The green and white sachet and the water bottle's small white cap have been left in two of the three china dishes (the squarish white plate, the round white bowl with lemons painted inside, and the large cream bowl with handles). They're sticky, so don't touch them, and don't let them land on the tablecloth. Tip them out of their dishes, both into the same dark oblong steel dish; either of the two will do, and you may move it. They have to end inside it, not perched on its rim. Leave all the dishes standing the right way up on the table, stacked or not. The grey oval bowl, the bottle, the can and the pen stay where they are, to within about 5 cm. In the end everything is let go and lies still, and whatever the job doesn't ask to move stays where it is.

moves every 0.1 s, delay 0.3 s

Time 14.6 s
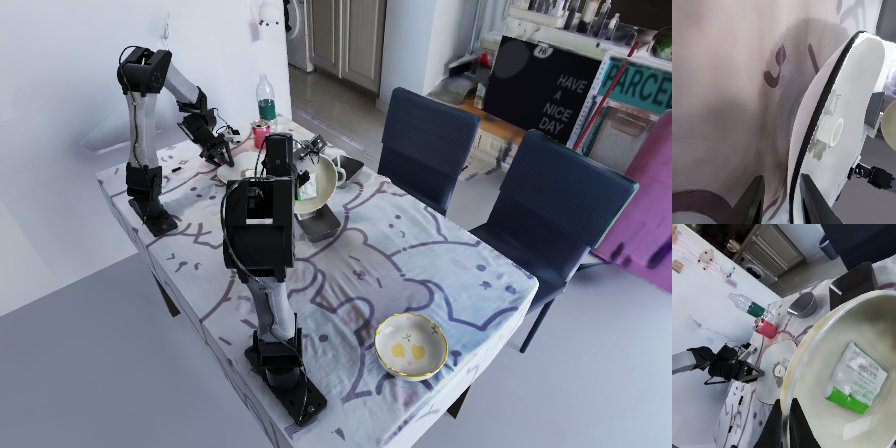C542 R473646471502530595561575475006 L417692536562565455556424467029

R499473505515496503496
R497474508513497502496
R498475508512497502496
R498476508512497502496
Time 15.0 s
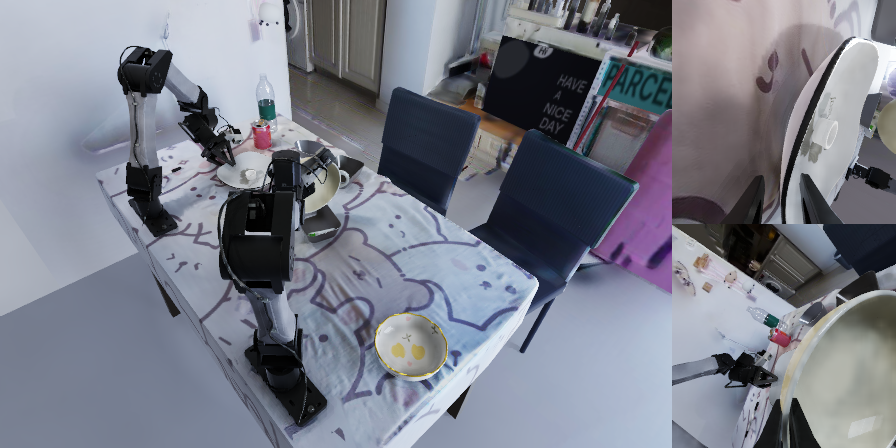C542 R475645468501520598557581483006 L418692536562564455555423467029

R498476508512497502496
R498476508512497502496
R498476508511497502496
R499477507511497502496
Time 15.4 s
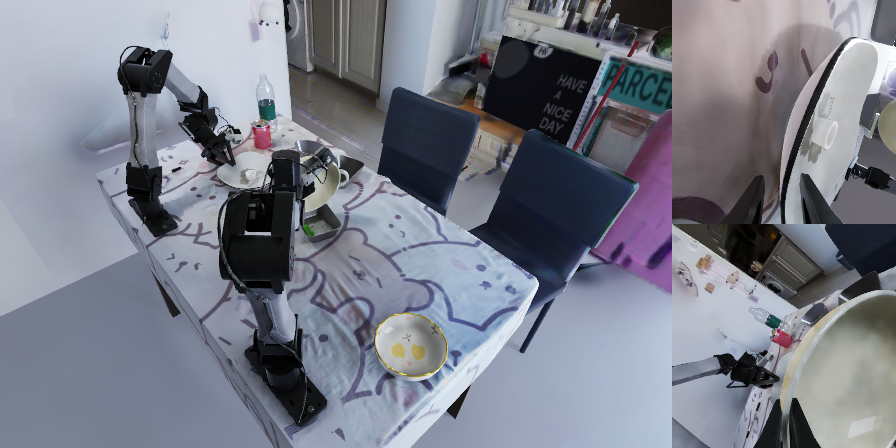C542 R474644468501520598557581483006 L418692536562564455555423467029

R499480507510498501496
R500483506508499501496
R500486505506500500496
R501488503505500500496
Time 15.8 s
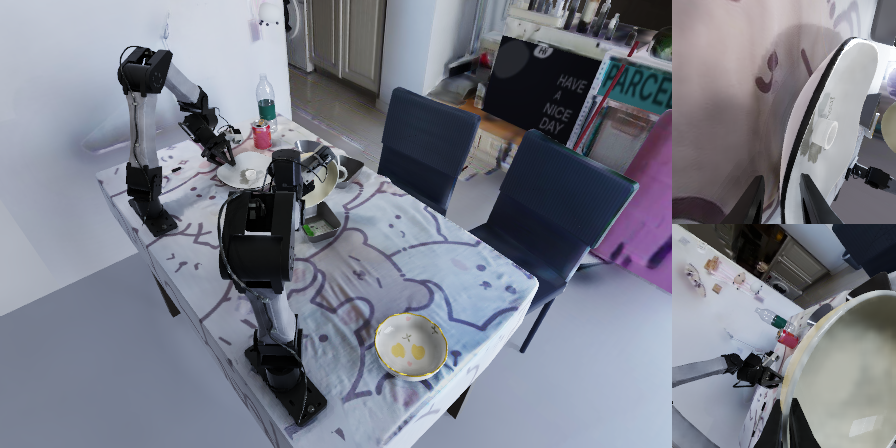C542 R474642469499515599556582488006 L418692536562564455555423467029

R501489503504500500496
R501491502503500500496
R501494502
R500496501
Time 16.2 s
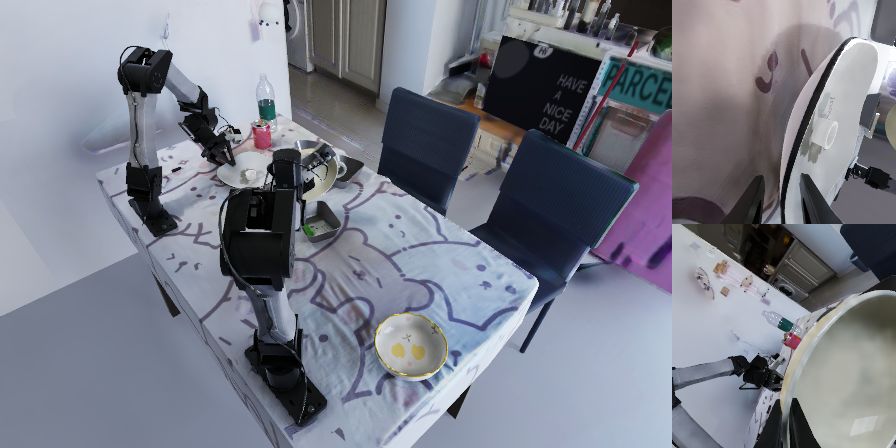C542 R474640469498512599555583491006 L418692536562564455555423467029

R500498501
hold
hold
hold
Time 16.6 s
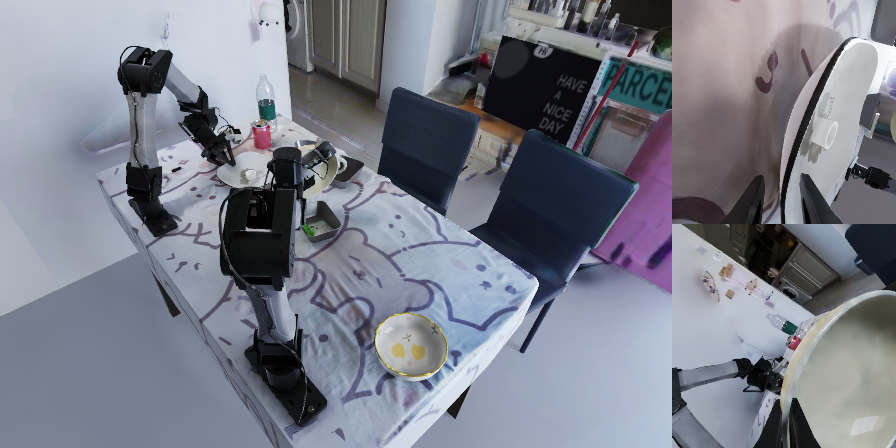C542 R474638470498510600555583493006 L418692536562564455555423467029

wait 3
R502510500491503498496 L500500500501500500471
R505519499482505496496 L500500500501500500471
R501525506470506491496 L500500500501500500490
R499531509460507485496 L499501501501500501495
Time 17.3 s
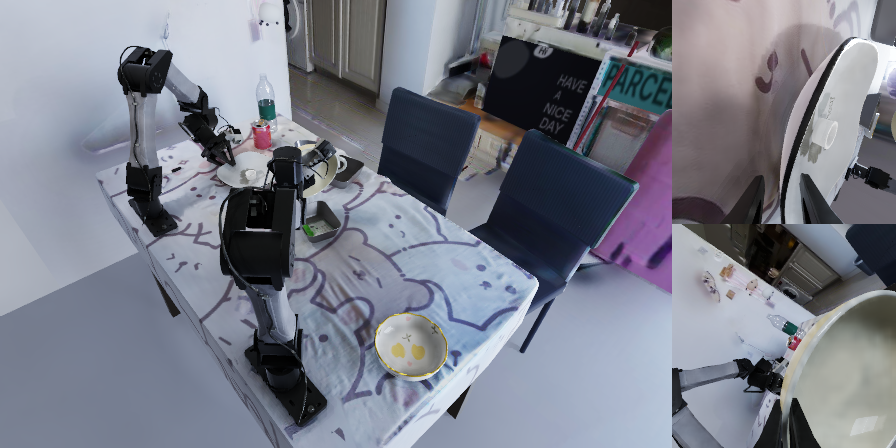C542 R474638470498510599555583493006 L418692536562564455555423467010

R492531515454505480496 L499501501501500501495
R487538516449504477496 L499501501501500501495
R489550510444503474496 L499501501
R492559501441503472496 L499501501
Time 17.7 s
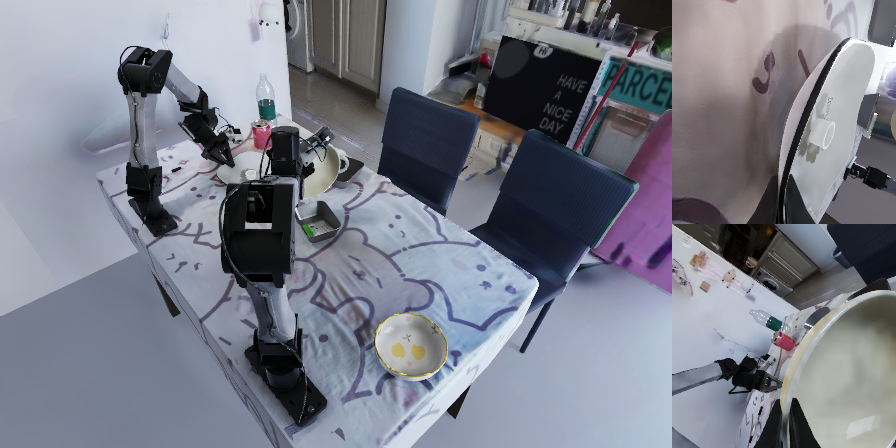C542 R474636476502528596559577476006 L419691536563563455555423468005

R500564488439502470496 L498489498500500501495
R507562478439501469496 L498477496498500501495
R525559458440498468496 L498466496
R542555442440495467496 L498457497498500500495
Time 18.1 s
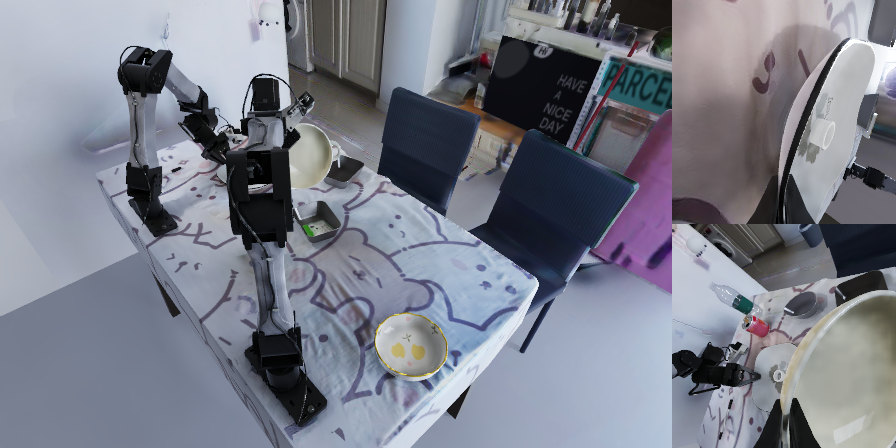C542 R465637493510562578571550451006 L419691536563563455555423468005

R562554421439493466496 L501463498498500498495
R576552410440491465496 L504471498497499495495
R587548401441491465496 L506477495495498494495
R589542399444491466496 L506478494494498494495
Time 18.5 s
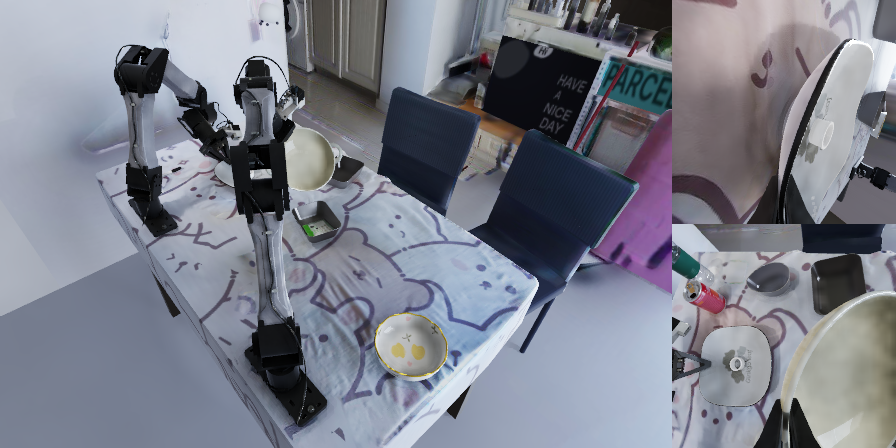C542 R467646494520582553581517444006 L417688537559569457558428463005

R583537403450489468496 L507478494494498494495
R576522407458488471496 L507477494494498493495
R573505411467487475496 L507477494494498493495
R572496416474486478496 L507477494494498493495
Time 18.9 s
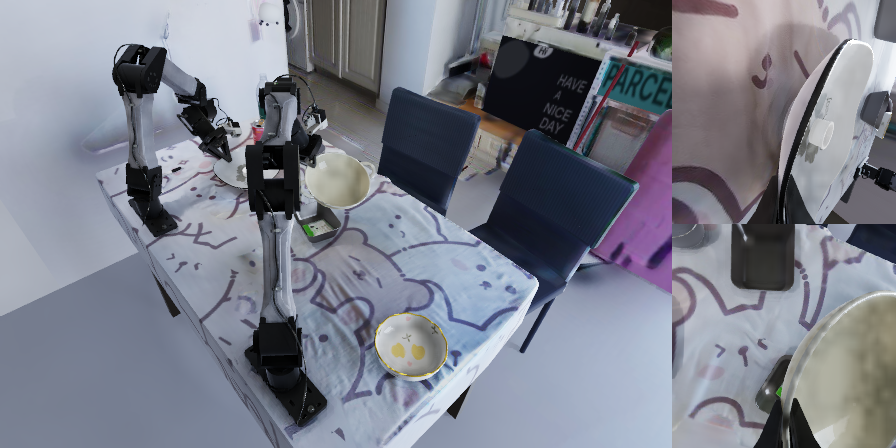C542 R491662476537591520583478450006 L417688538558570458559429462005

R572498416479487482496 L507477494494498493495
R569505416481488486496 L507479495494498493495
R562520424484490489496 L507483494495498493495
R553534433487491492496 L505488494495498495495
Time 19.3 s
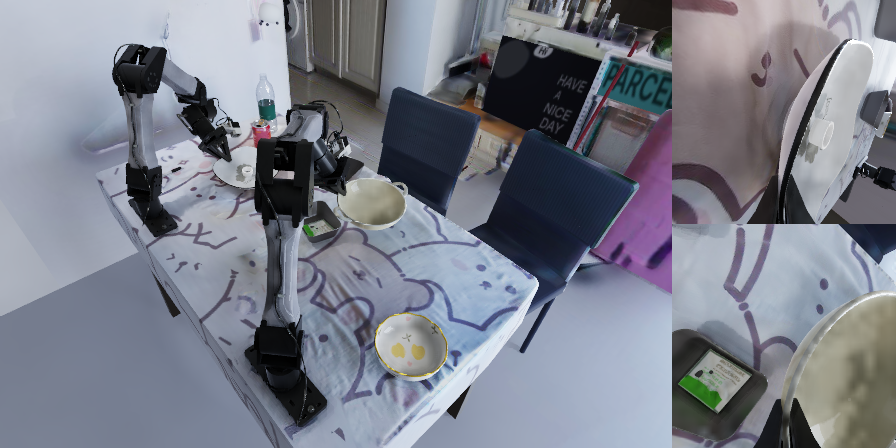C542 R511666459545588513584462462006 L417686538558570457558428462005

R536547445488492495496 L503493495496498497495
R522554455489493497496 L502497497498499498495
R507547466490495498496
R499538474491496499496
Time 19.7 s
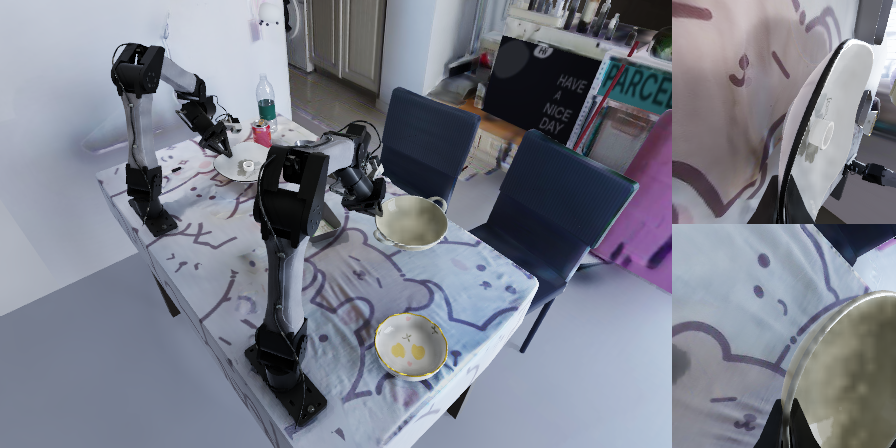C542 R530671444550585514583456465006 L418682536561565456555424465005

R495528479491497499496 L499502500
R494526479490498500496 L499502500
R492527475488499501496 L499502500
R491529472486499502496 L499502500
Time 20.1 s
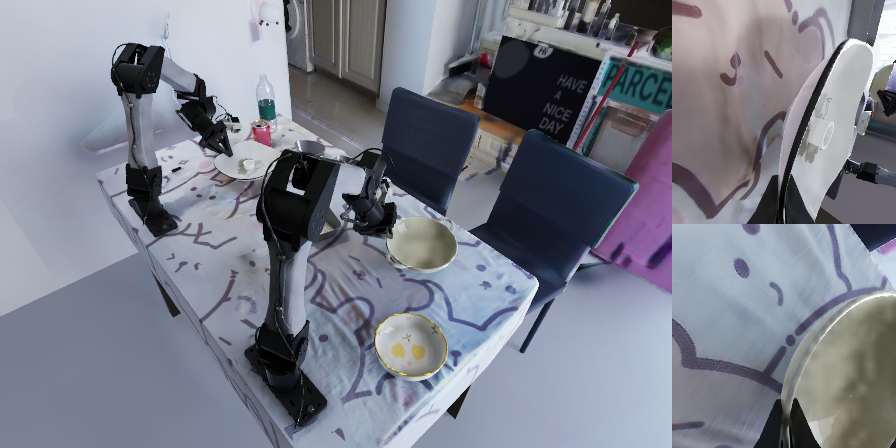C542 R535683442551584519584457467006 L419681536563564455554423467005

R489529468483500502496 L499502500
R488528464481500502496 L499502500
R488528463481501502496 L500502500
R489527462481501502496 L500502500
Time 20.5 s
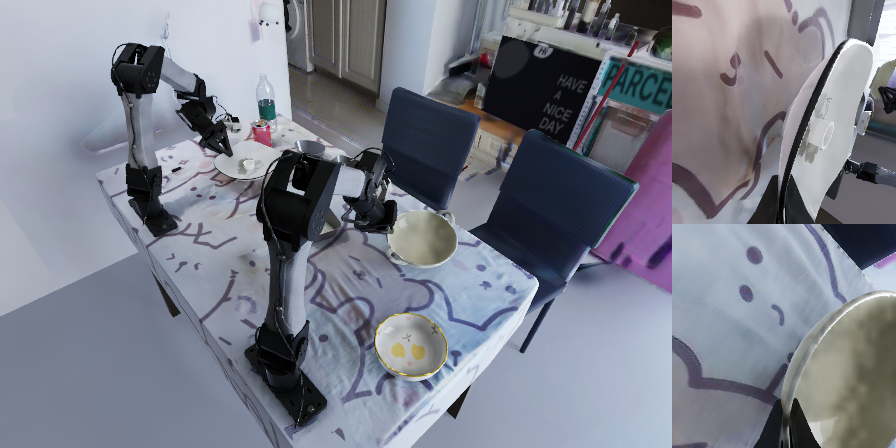C542 R536682445551582525584458466006 L419681536563564455554423467005

R489527462481501502496 L499502500
R489527462481501502496 L499502500
R489527462481501502496 L499502500
R489527462481501502496 L500502500
R491525464482501502496
R493518469484501501496
R496511476487501500496
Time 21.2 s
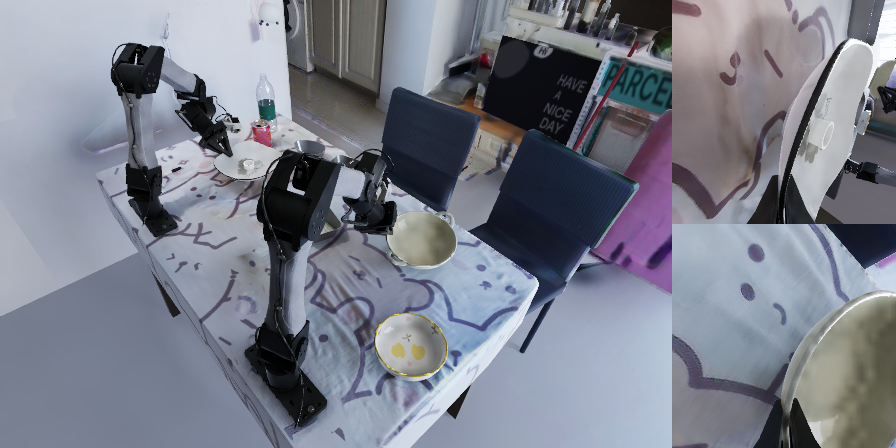C542 R535685443550583523585458467006 L419681536563564455554423467005

R497507483490501500496
R497505488493500500496
R497504492495500501496
R497502496
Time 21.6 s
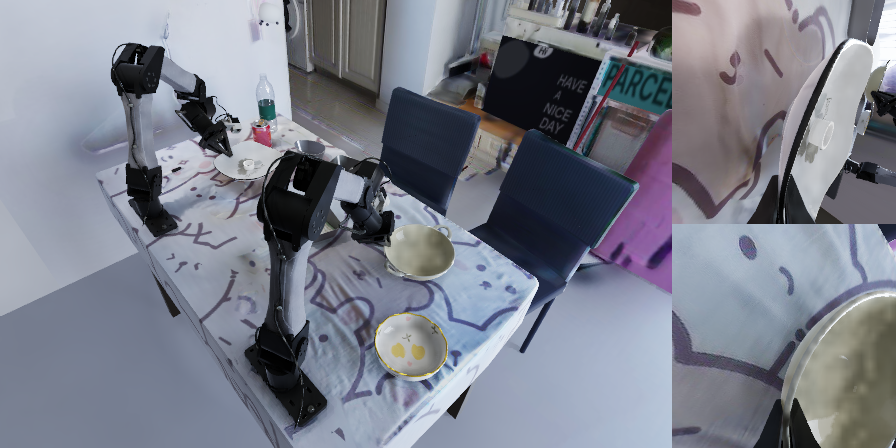C542 R534688437550585514584455470006 L419681536563564455554423467005

R498501498
hold
hold
hold
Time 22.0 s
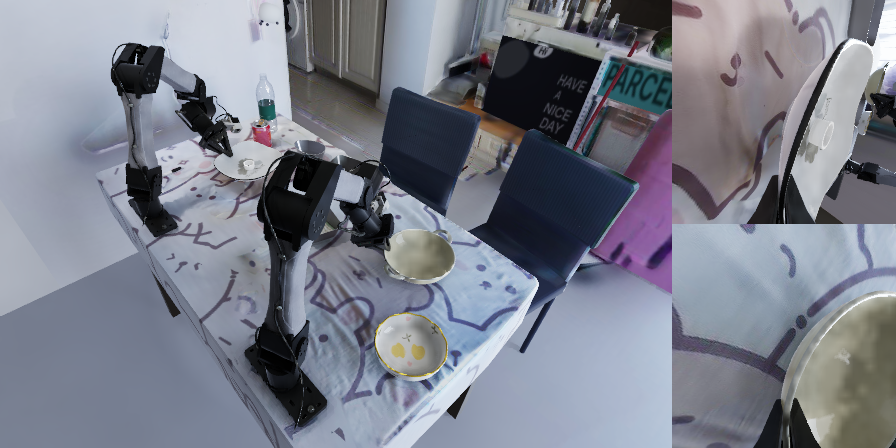C542 R533689435550586510585454473006 L419682536563564455554423466005

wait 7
R500500502501500500540 L505494498499499500495
R500500502501500500540 L510487496499497499495
R499501502501500501526 L524478494501496498495
R496503502501499503500 L536469493504496497495
R492502499500499504500 L552463488507497495495
